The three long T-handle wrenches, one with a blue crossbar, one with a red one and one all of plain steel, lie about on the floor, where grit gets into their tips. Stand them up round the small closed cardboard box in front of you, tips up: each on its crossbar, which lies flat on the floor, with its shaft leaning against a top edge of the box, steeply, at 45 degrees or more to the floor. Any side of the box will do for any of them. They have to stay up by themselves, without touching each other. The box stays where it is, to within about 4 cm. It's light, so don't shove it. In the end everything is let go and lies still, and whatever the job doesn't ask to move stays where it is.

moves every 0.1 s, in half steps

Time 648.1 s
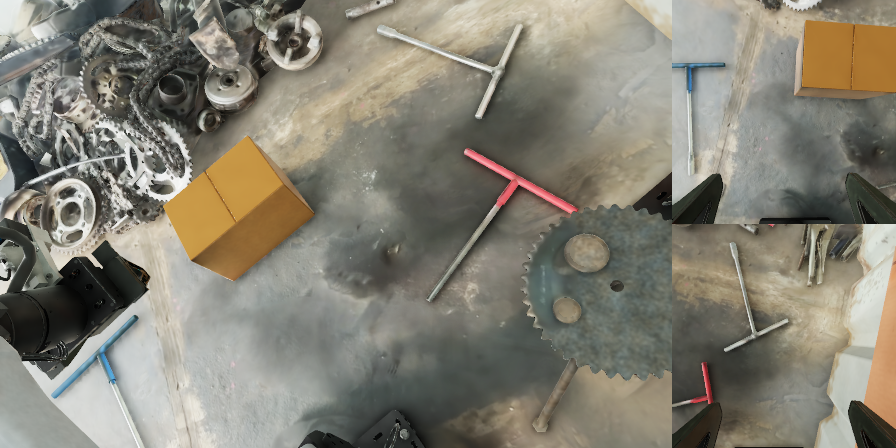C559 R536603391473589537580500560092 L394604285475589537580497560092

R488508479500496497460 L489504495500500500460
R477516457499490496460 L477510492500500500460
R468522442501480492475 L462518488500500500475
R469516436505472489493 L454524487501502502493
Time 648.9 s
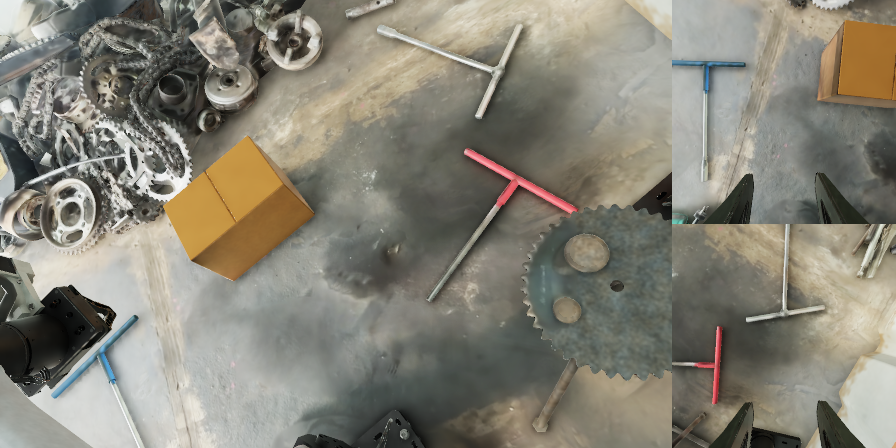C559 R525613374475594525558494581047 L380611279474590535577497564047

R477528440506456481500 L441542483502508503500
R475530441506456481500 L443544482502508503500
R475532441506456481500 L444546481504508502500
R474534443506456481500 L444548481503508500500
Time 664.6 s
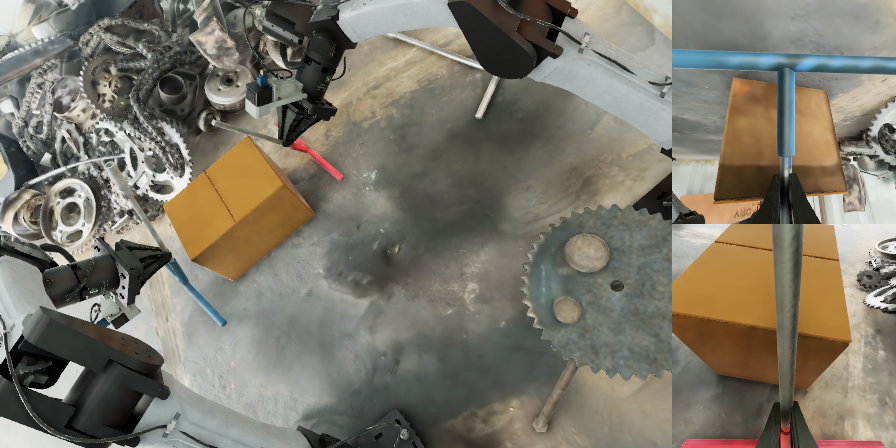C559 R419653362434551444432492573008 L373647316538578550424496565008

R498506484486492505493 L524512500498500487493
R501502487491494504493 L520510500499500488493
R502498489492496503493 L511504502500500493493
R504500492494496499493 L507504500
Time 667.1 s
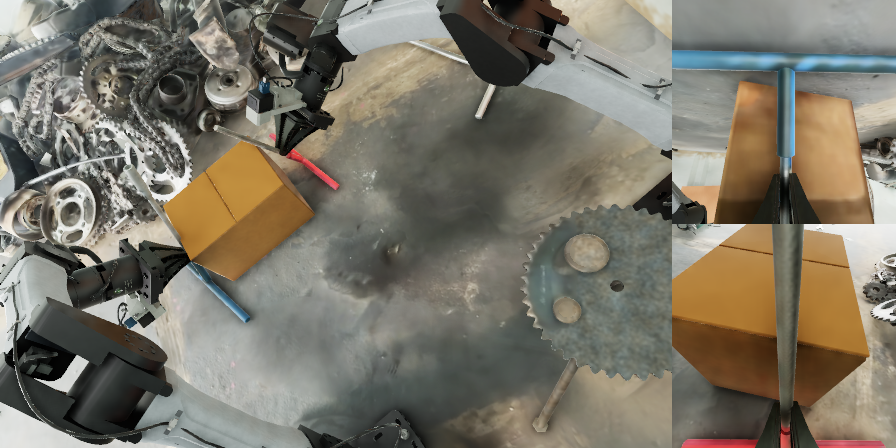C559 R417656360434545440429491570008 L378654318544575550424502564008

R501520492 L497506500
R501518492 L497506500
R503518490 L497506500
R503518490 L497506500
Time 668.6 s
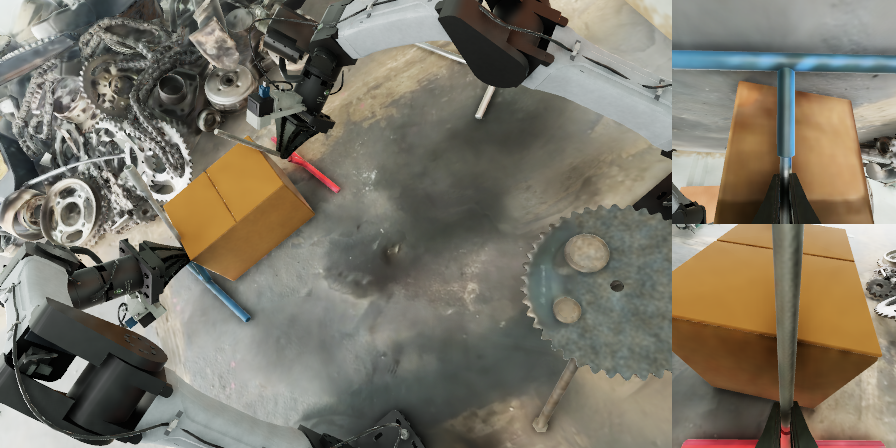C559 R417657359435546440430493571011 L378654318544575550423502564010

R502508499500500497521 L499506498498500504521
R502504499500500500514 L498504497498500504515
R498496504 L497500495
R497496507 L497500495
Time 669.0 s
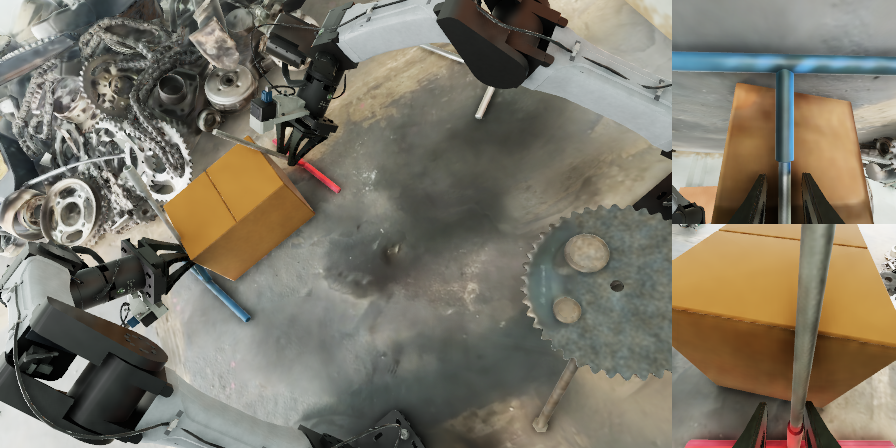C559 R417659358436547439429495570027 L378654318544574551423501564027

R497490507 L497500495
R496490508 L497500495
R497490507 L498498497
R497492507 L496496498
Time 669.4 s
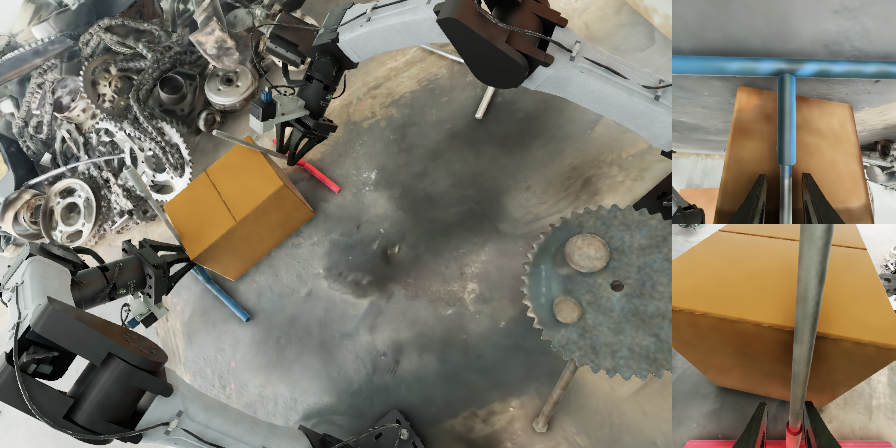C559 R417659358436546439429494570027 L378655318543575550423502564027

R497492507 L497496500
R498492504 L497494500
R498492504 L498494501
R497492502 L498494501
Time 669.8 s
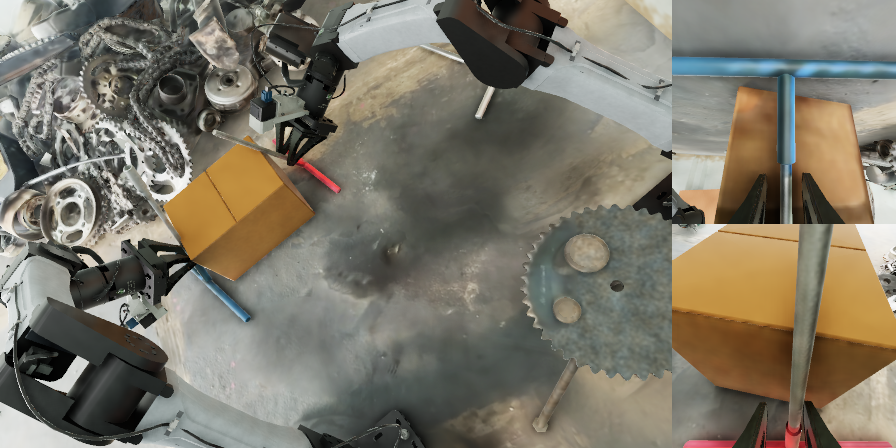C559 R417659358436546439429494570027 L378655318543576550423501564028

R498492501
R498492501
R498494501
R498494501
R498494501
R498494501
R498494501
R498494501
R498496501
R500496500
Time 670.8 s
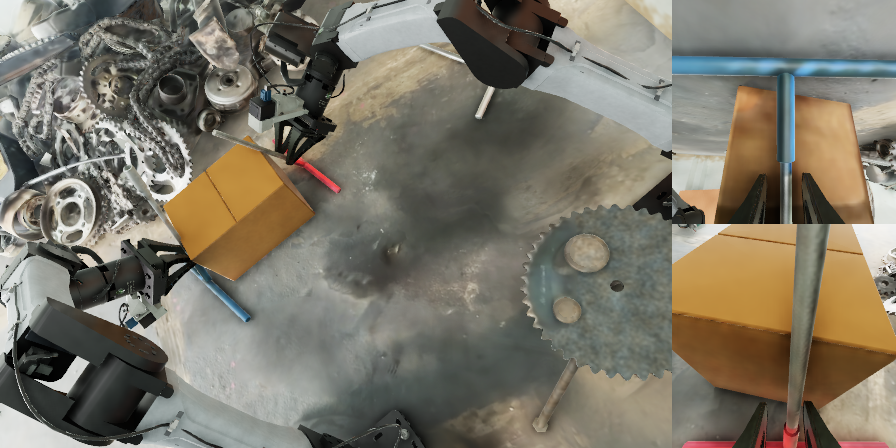C559 R417658358435546439429493570027 L378655318543576550423501564028

hold
hold
hold
R520490515500500500519 L487484485500500500519
R540482533500500500519 L475470471500500500519
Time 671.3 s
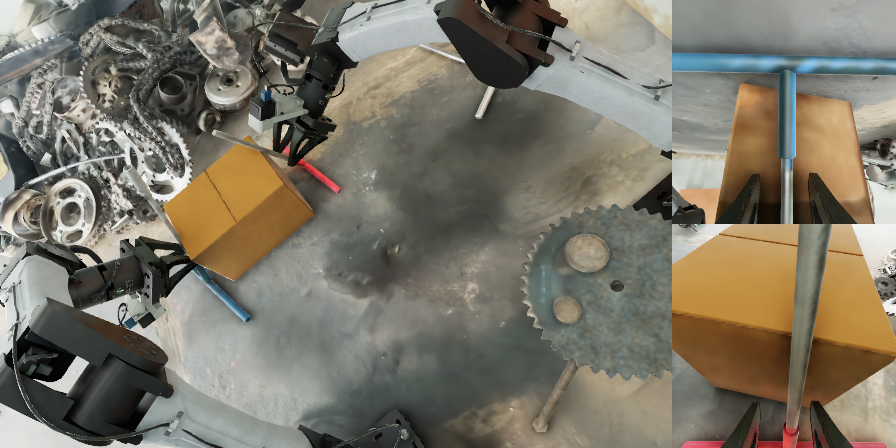C559 R417658359435546439429493570041 L378653317543576549423502564042

R563476546499504496509 L463460462501502502509
R577470556501506494500 L454464457
R581468555500508493500 L452474453
R555480532 L464500467
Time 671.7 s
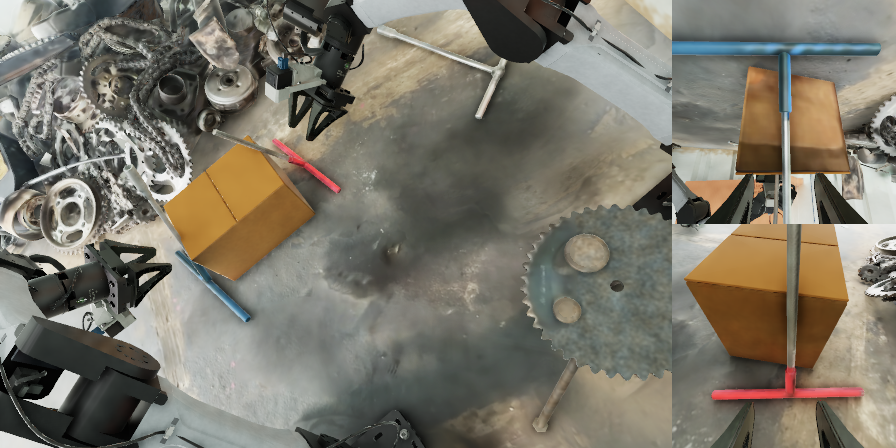C559 R427653368434548442432495573046 L373641312541576551423498564046

R556488527500514486500 L476524480
R566498527497524472500 L487538489497502495500
R576498534498532462500 L491538491495502493500
R578496547498540460500 L491536491494500492500
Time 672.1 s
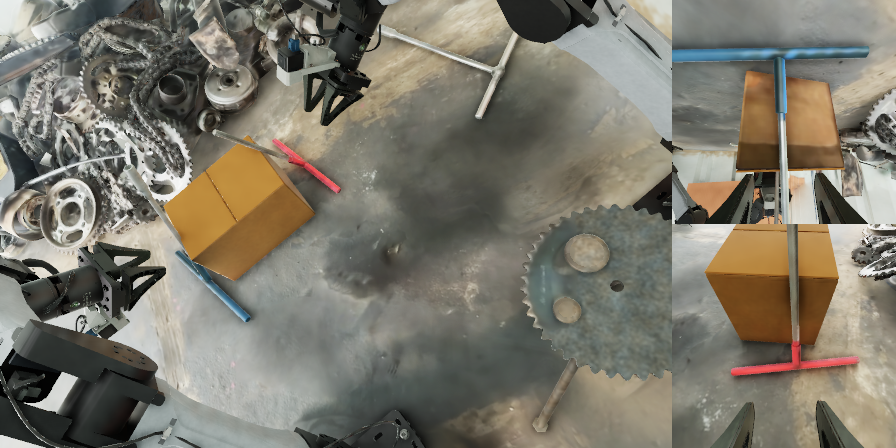C559 R436650372434555448438501579046 L371642311541576551424498565046

R579502552499544457500 L493530490495500493500
R581510548497546455500 L494516492
R581518545496546454500 L497502495
R584520546495548452500
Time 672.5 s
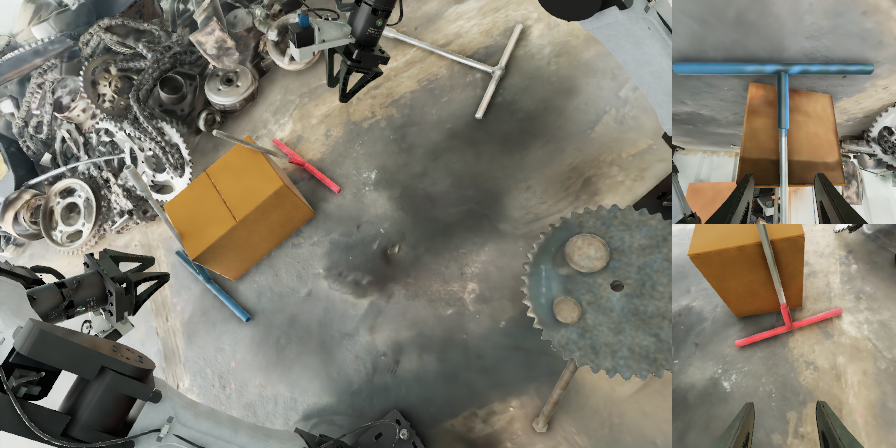C559 R447648379437567461456511589046 L370645310542576550424500565046

R584520546498548452500
R587520546498548452500
R587522546498548452500
R589524545499548454500
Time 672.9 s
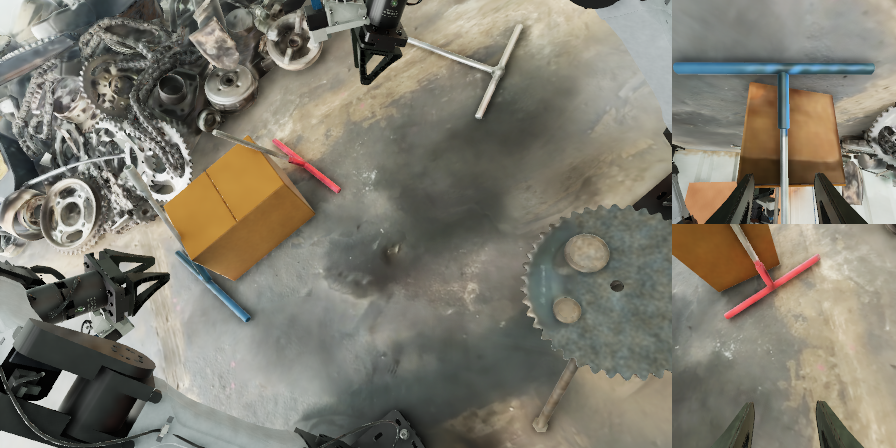C559 R458648385445579473478518596046 L371645310543576550424500565046

R587526543499548454500
R588526540499548454500
R585526540499548454500
R585526540499548454500
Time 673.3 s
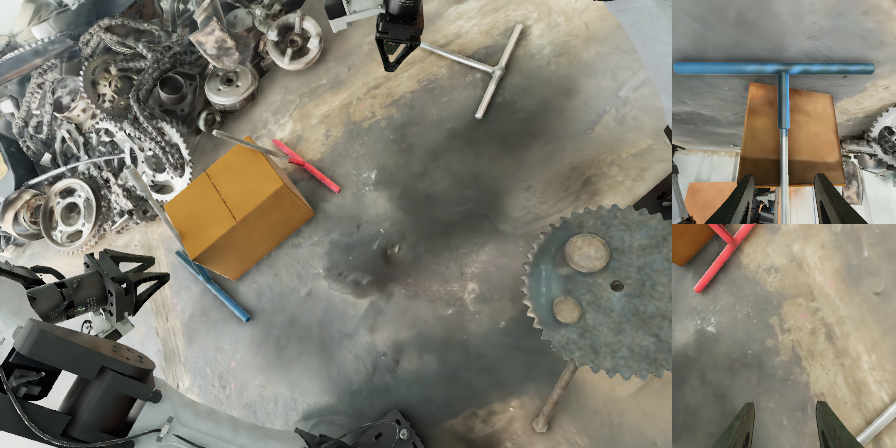C559 R470651390459589481502522598046 L371645310543576550424500565046

R582522542502548454500
R577518546504548458500
R568516547507548458500
R567520546507548458500
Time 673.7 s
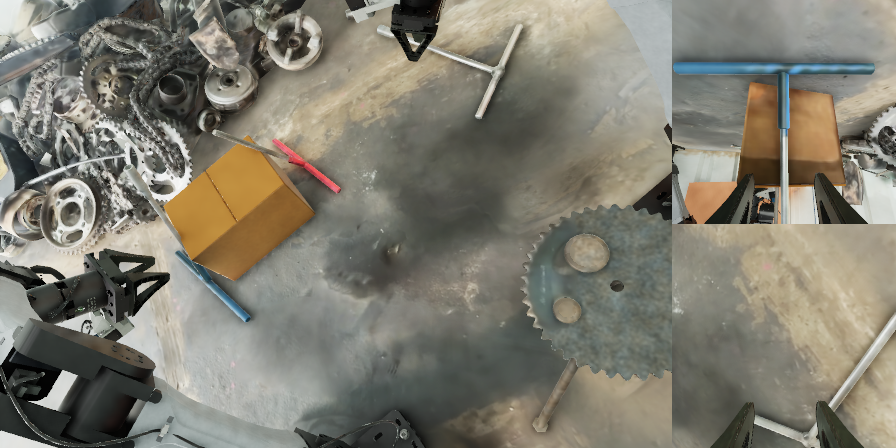C559 R481652394475596488526519595046 L371645310543576550424500565046

R563528543506548457500
R562540542503550453500
R560552539501548453500
R554554535502546454500
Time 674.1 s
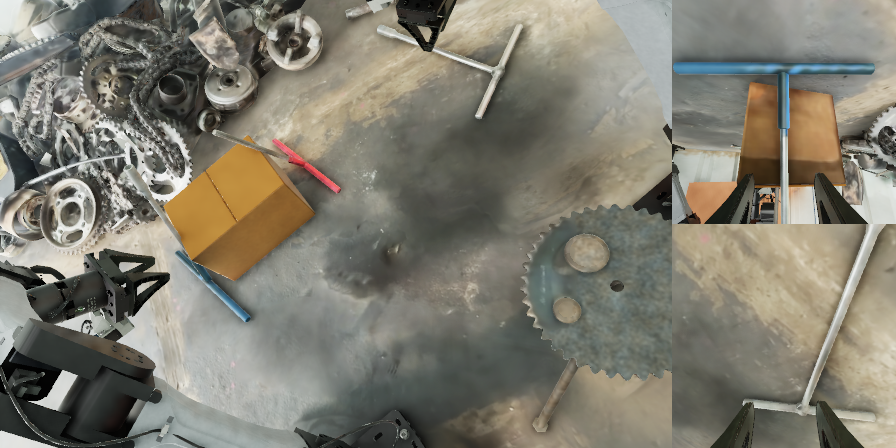C559 R488654398491599492547511587046 L371645310543576550424500565046

R545546529503536463500
R537540525503528473500
R532538521503520480500
R530538518502516482500
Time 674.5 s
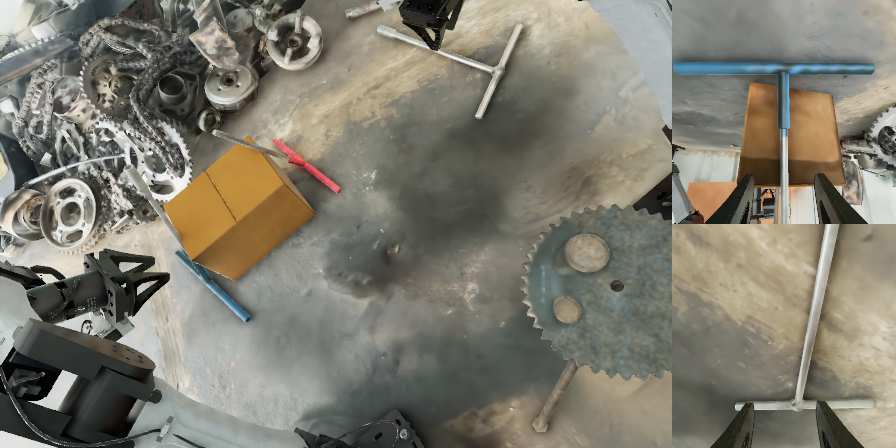C559 R491656401499600493557506582046 L371645310543576550424500565046

R531542512499514481500
R530548511499512481500
R530548508499512481500
R533550508499512481500
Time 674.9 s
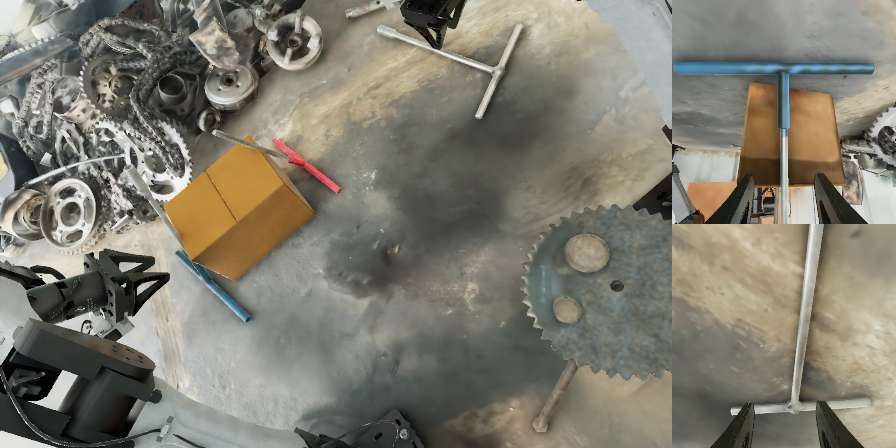C559 R491658402501600495560504580046 L371645310543576550424500565046

R532548504496510481500
R533548501494510482500
R529544499494508482500
R529542499496508483500
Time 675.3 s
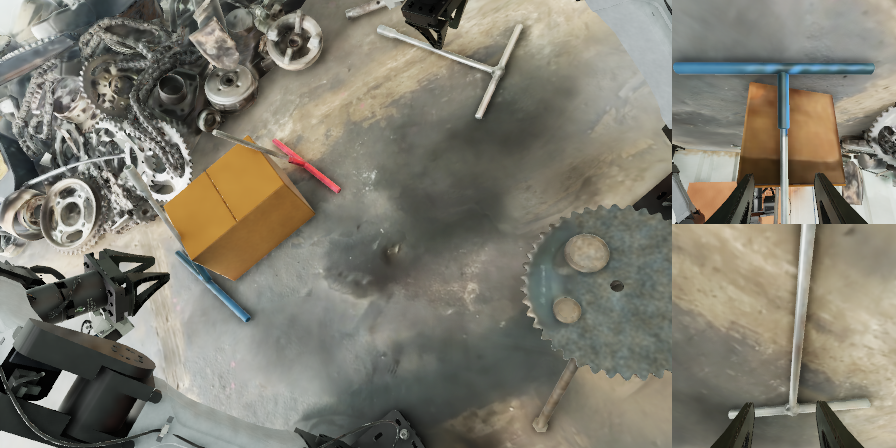C559 R492659402501600495561503579046 L371645310543576550424500565046

R528540497496506483500
R528540497496506483500
R523534498495506486500
R517522500497504492500
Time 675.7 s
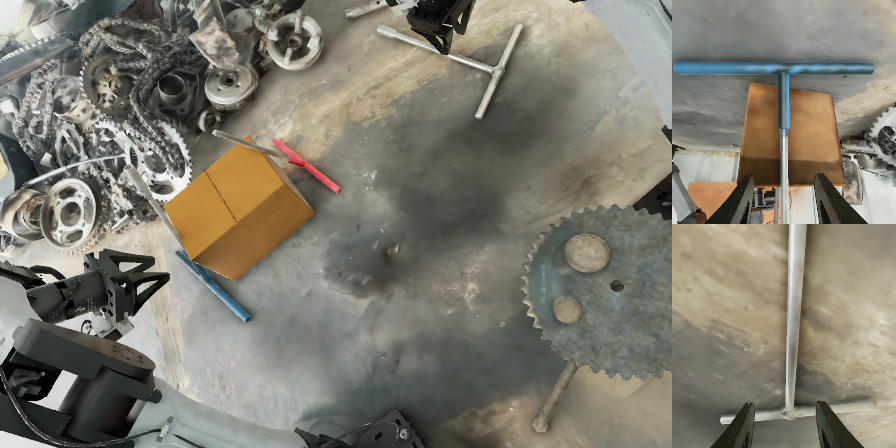C559 R495663402507599493563501578046 L371645310543576550424500565046

R510508500
hold
hold
R497496500
R497496500
R497496500
R497496500
R497496500
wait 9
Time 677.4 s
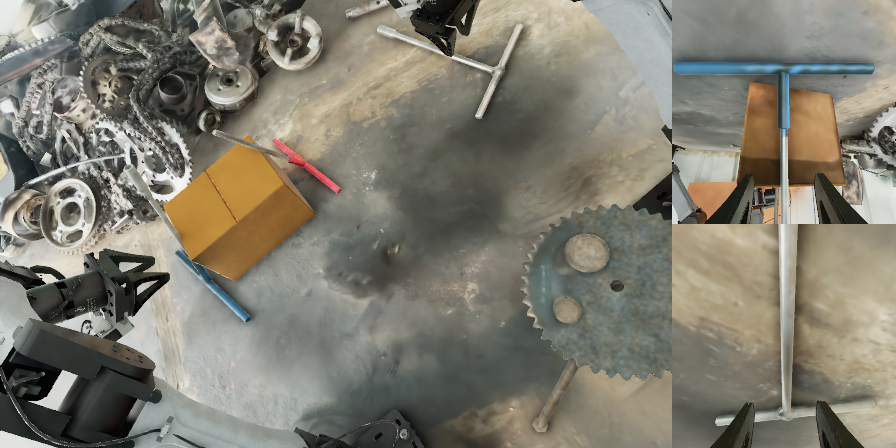C559 R496664402509599492564500577046 L371645310543576550424500565046

R495512506503500500482
R489524513504500502482
R491524509501500502491
R502534499
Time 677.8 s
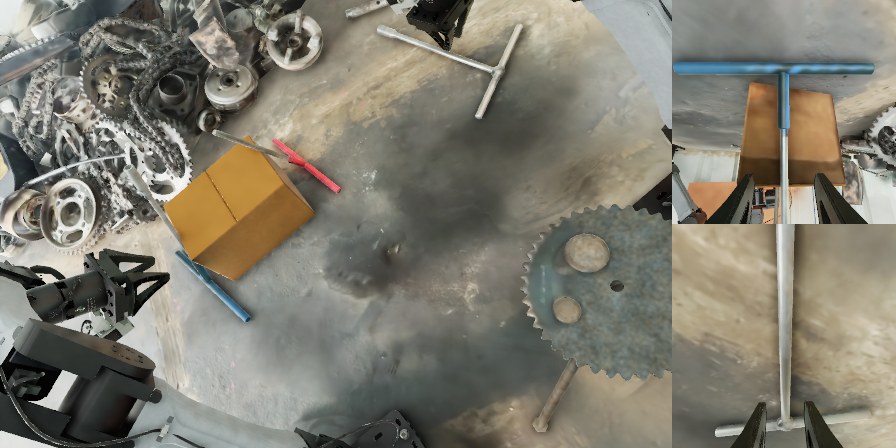C559 R493665405505600496564500577029 L371645310543576550424500565046

R504544495498500497500
R507548493
R509542491495500496500
R507532493495500496500
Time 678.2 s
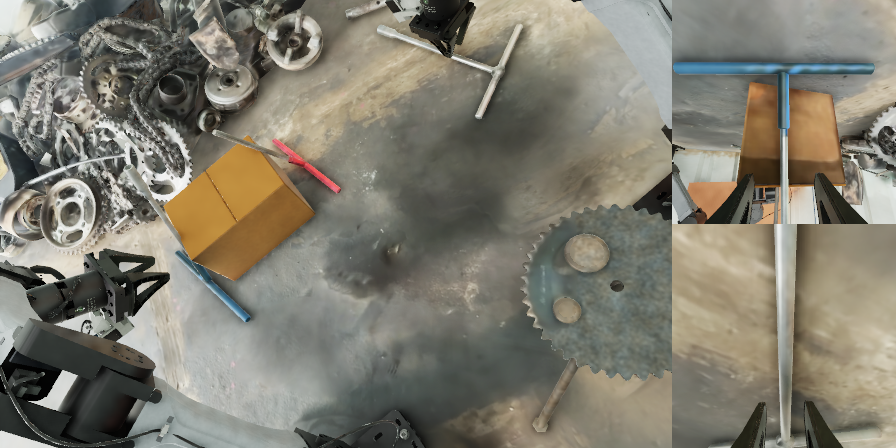C559 R494669404505600496564500577029 L371645310543576550424500565046

R505530494
R507532495
R505536494497500495500
R507536493497500495500
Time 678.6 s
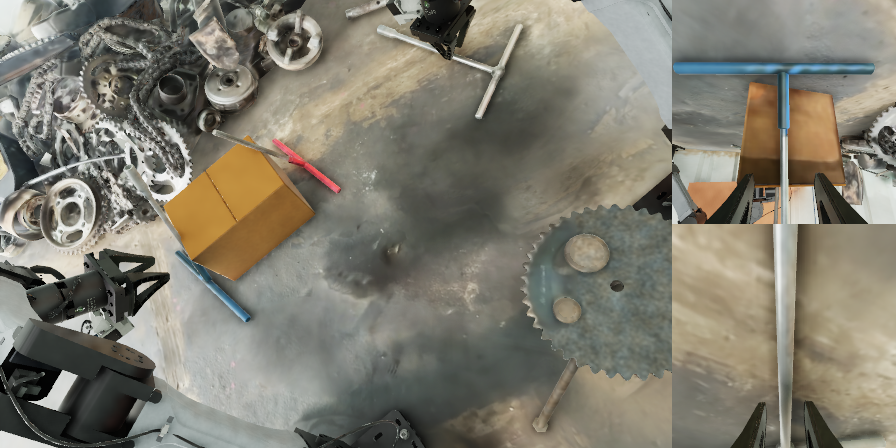C559 R493671405504600497564500577029 L371645310543576550424500565046

R507532493495500493500
R509526491494500495500
R507524493494500495500
R507524493494500495500
R507524493494500495500
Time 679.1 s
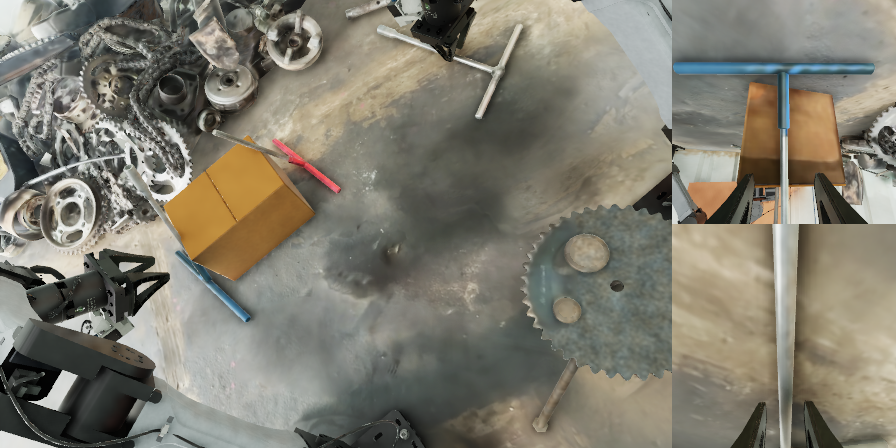C559 R493672405504600497564500577029 L371645310543576550424500565046

R507524493494500495500
R507520495497500495500
R505512497
R503504498
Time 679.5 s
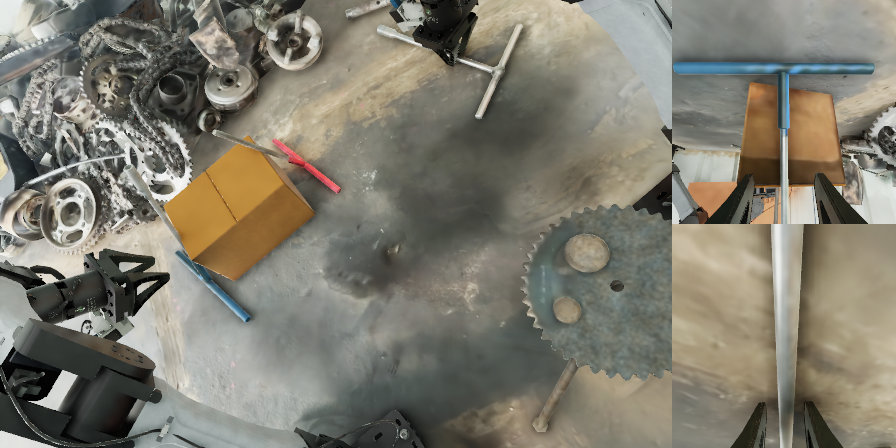C559 R494674404506600495564500577029 L371645310543576550424500565046

hold
hold
R500504497
R502506499
R500506500
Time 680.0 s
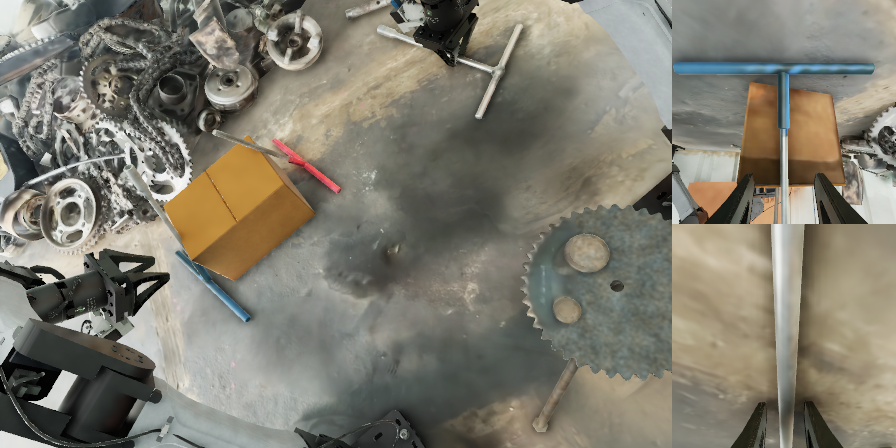C559 R494675404506600495564500577029 L371645310543576550424500565046

R500506500
R500506500
R500506500
R500504500
R500504500
R500506500
R500506500
R500504500500500500472
R500504500500500500472
R500506500500500500492
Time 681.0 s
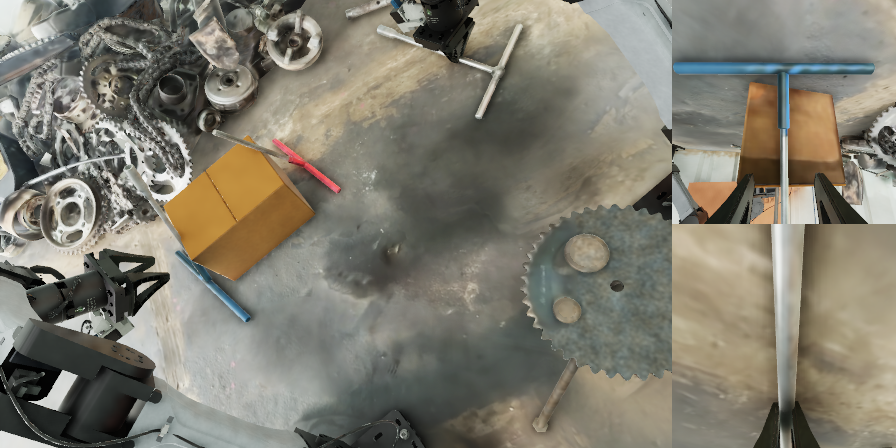C559 R494675404506600495564500577010 L371645310543576550424500565046

R500504500500500500492
R500504500500500500492
R500476500
R500446500
R493412497
R484384499
R467382506511502512491
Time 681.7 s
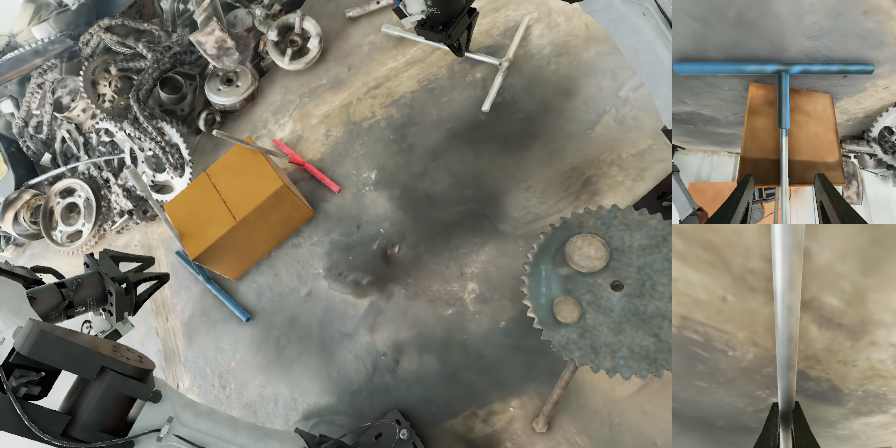C559 R497667401511599489564501577010 L371645310543576550424500565046

R462386505515502514491
R467414502514500512491
R471434504511500512491
R479446508511500512491
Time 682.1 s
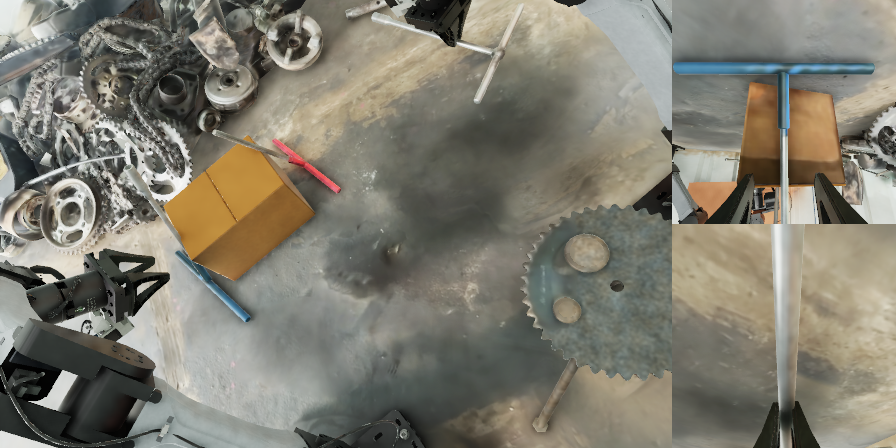C559 R495660400511599490564500577010 L371645310543576550424500565046

R480450510511502512491
R481454508511502512491
R481454508511502512491
R483456507510500510491
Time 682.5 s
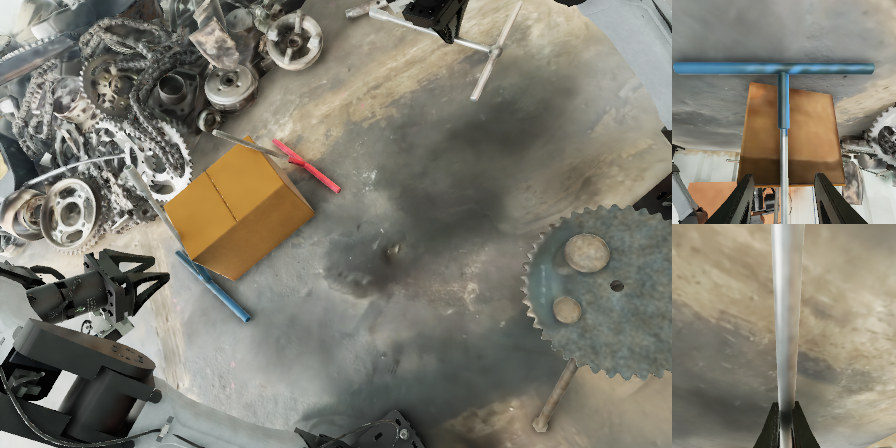C559 R494659401509599492565500576010 L371645310543576550424500565046

R488462504509500509491
R493470500506500505491
R497478500
R498484501
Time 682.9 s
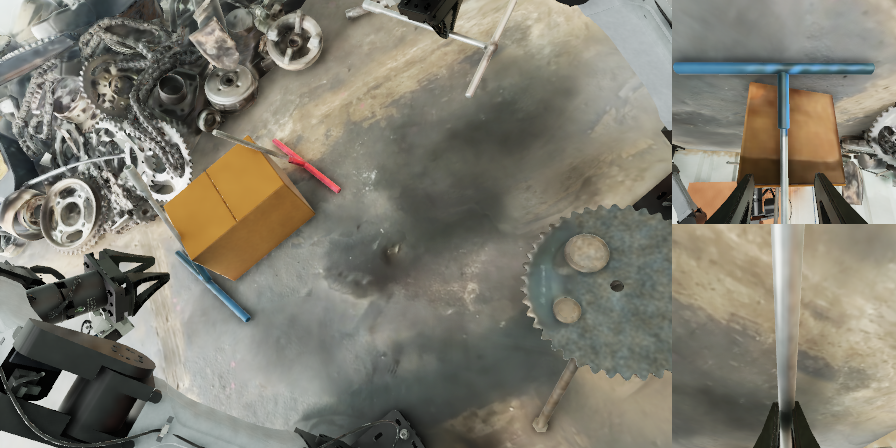C559 R492655401507600494565500576010 L371645310543576550424500565046

R500490503
R500496500
hold
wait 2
R492490479
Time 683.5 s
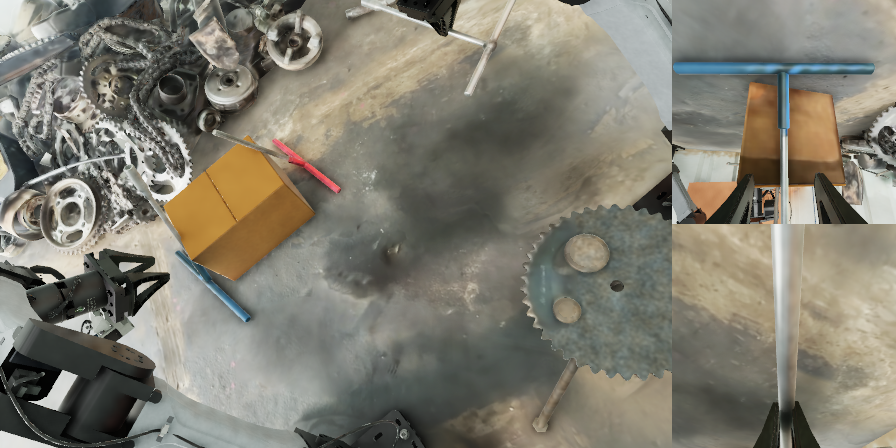C559 R492654401506600495565500576010 L371645310543576550424500565046

R483480456501500502491
R473472435503502508491
R471474422504504509491
R477486423501506509491
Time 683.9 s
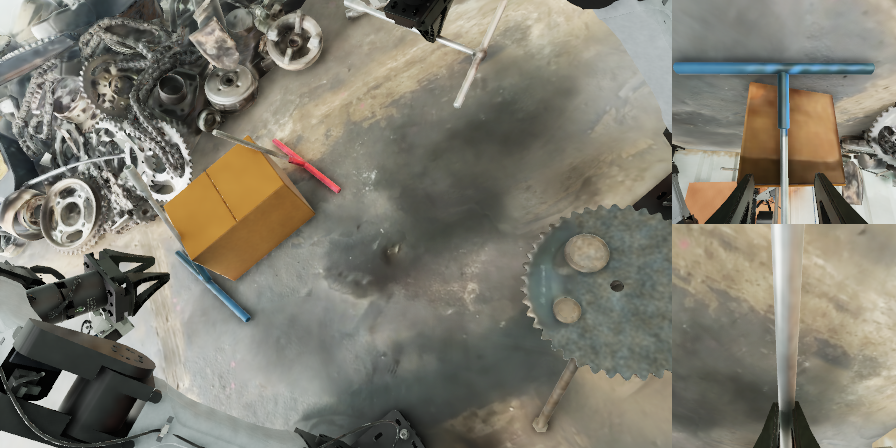C559 R487647392500600501564499577010 L371645310543576550424500565046

R477498423503510510491
R476504421503512515491
R473504418504514517491
R487508440500512510491
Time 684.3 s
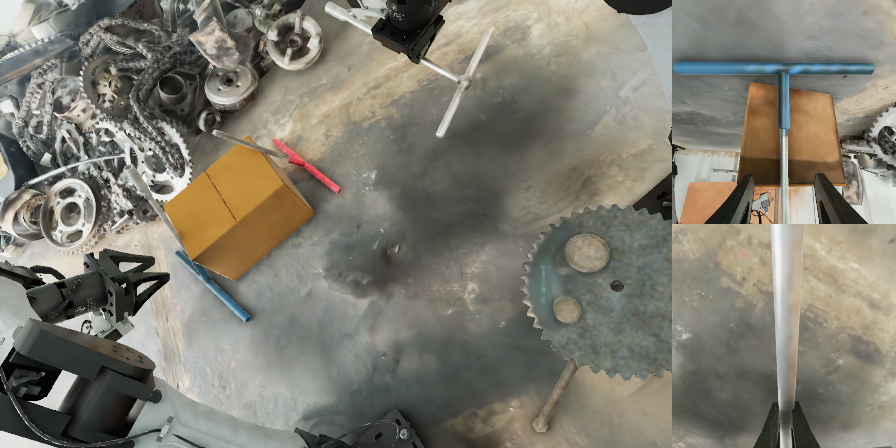C559 R481642380488599507565502576010 L371645310543576550424500565046

R487510443501514509491
R480516441505514511491
R473516428507514513491
R486516446505512507491
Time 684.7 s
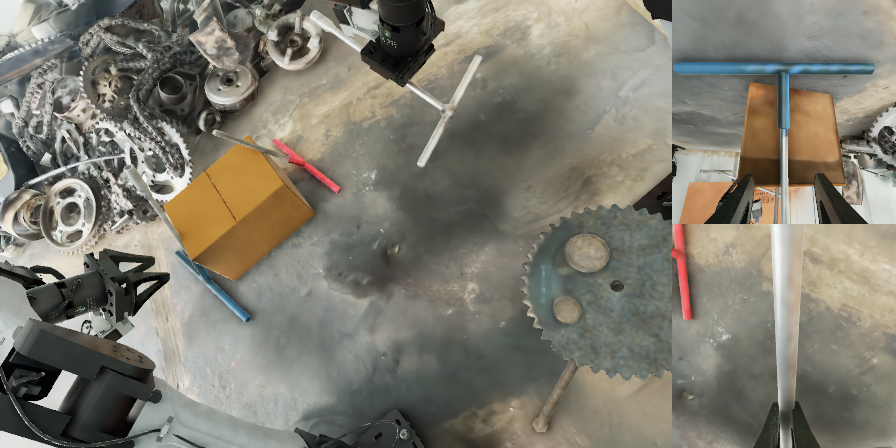C559 R475640368478597511567507574010 L371645310543576550424500565046

R486518453507514507491
R480522455511516509491
R474522443515516511491
R484522457509514506491
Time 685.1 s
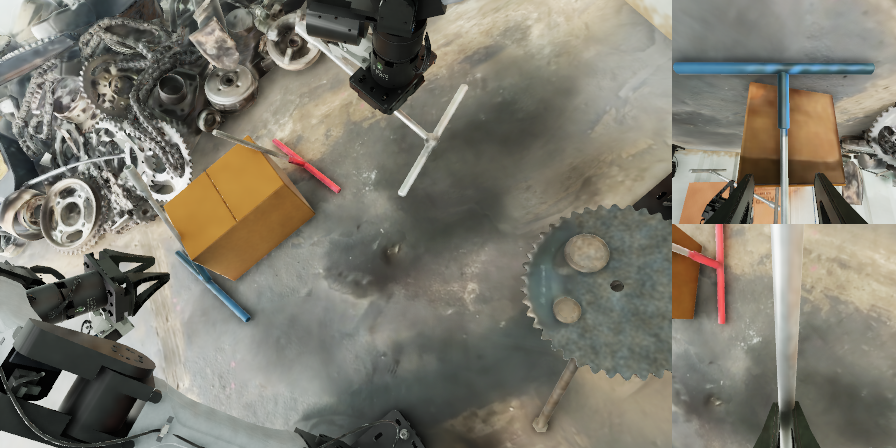C559 R469639358468593517568510572010 L371645310543576550424500565046

R483522463512516506491
R476524463514518510491
R468524452519518513491
R483524466515514507491
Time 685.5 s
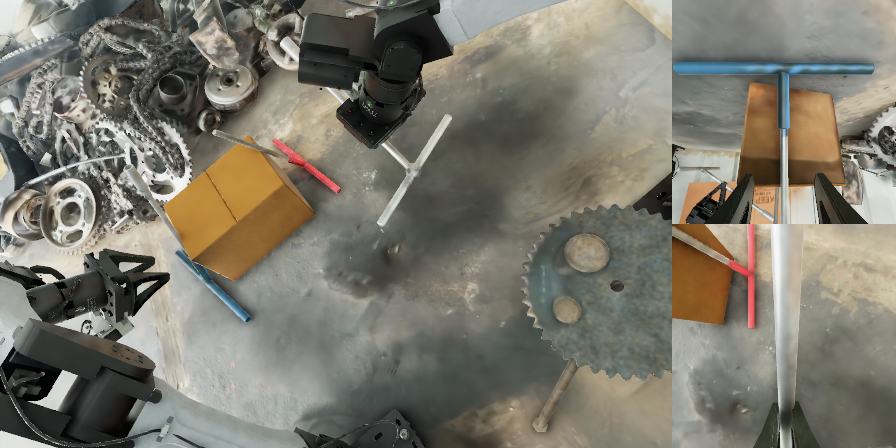C559 R462638348460589523570513570010 L371645310543576550424500565046

R480524472515516507491
R472524471520518510491
R460526462523520515491
R476536473518516504491
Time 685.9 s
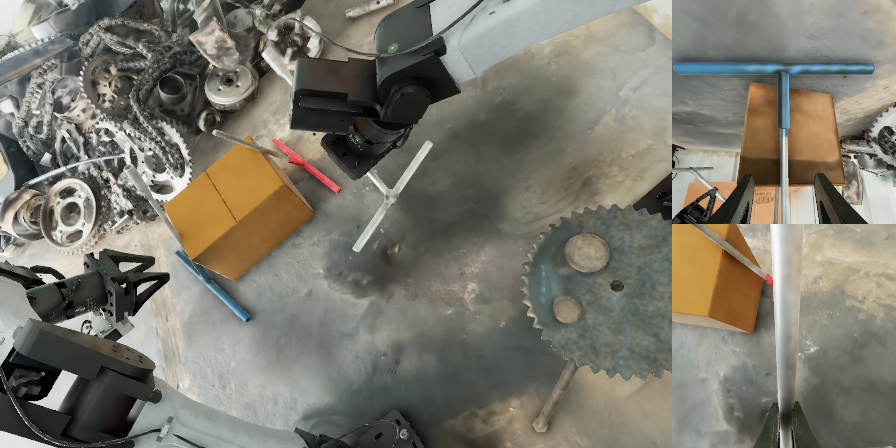C559 R456635338451582529570518569010 L371645310543576550424500565046

R473550480521518502491
R460558479525520504491
R446558470529522509491
R440552461529520513491
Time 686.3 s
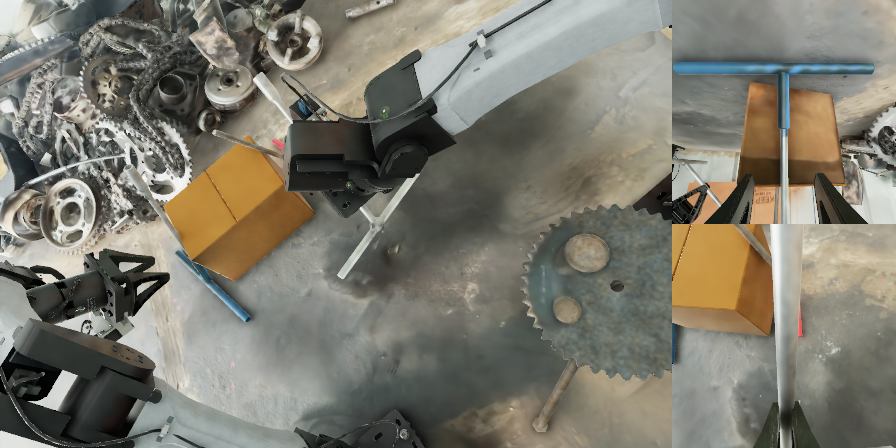C559 R450639330448576538572517567010 L371645310543576550424500565046

R432538470531522520491
R432524480533522523491
R429524487535524524491
R426528489537526525491
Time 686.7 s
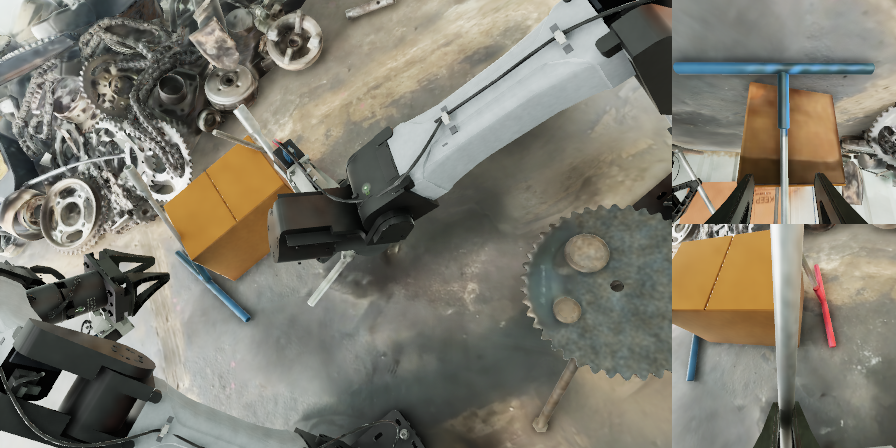C559 R438642321440564548573520565010 L371645310543576550424500565046

R439532497534524520491
R443536509536522519491
R444536518534522517491
R446534521535520514491
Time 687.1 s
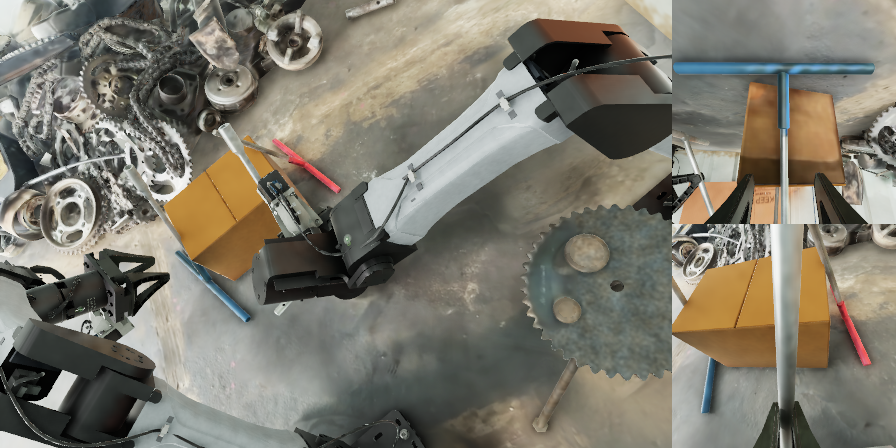C559 R427645319436550558575524562010 L371645310543576550424500565046

R463534521532518507491
R474536526527514500491
R479532530523512498491
R480530531520510498491
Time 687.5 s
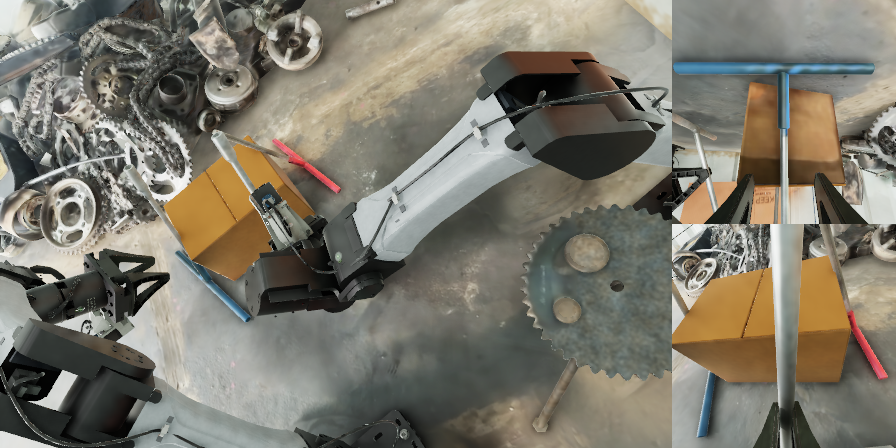C559 R423646319435544563575523562010 L371645310543576550424500565046

R482534533518510497491
R484536533517510496491
R487538537517510496491
R486538539517510496491
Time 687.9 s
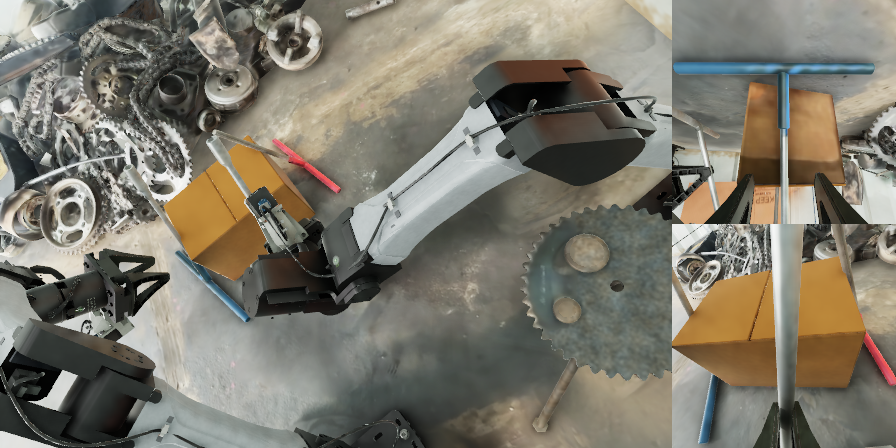C559 R420647319434541563575523563010 L371645310543576550424500565046

R486538542515512494491
R491538539515512494491
R496536535514510495491
R499534533513510493491
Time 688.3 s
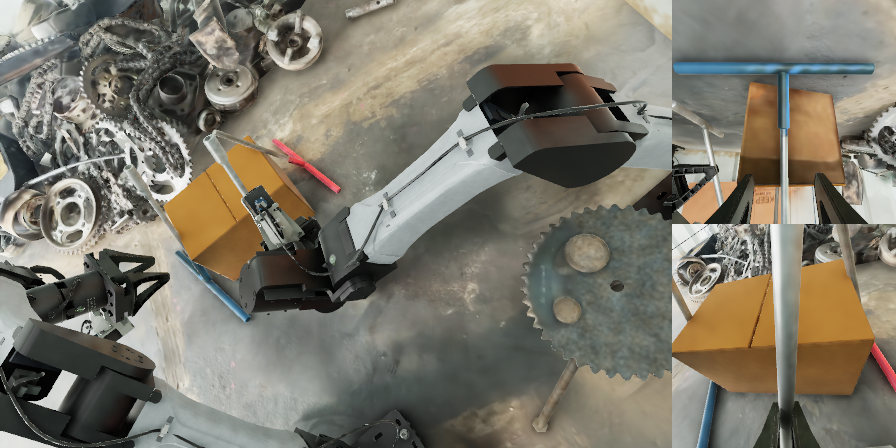C559 R419647320434540564574523563010 L371645310543576550424500565046

R500536532514510492491
R503536532514510492491
R502536530514510492491
R503534528511510492491
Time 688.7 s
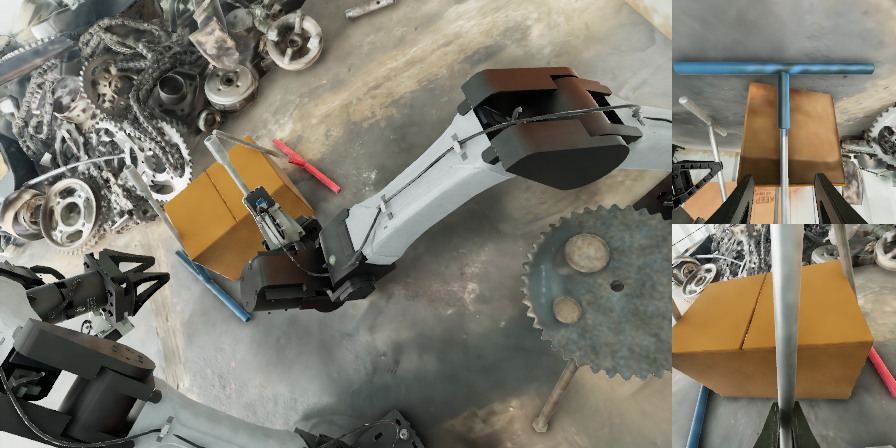C559 R419650323436539566576519562010 L371645310543576550424500565046

R503522518507508495491
R500504507
R498490501
R499492498
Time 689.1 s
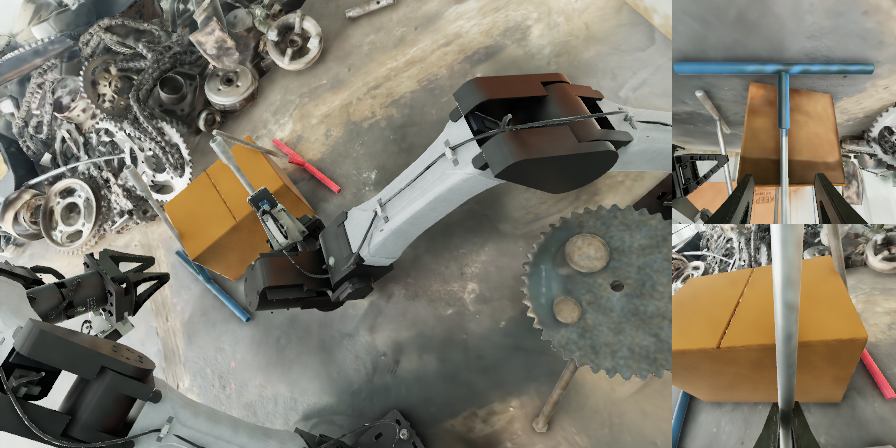C559 R419652325439539569578516560010 L371645310543576550424500565046

R499496498
R499496498
R498496497
R500498497
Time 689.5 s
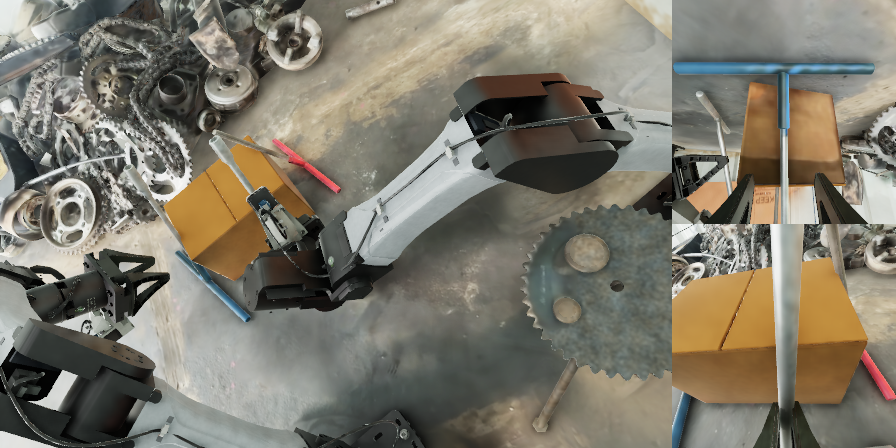C559 R419652325439538569578517560010 L371645310543576550424500565046

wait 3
R497506502
R495512506
R493516510
R490520514498500501491
R492524513
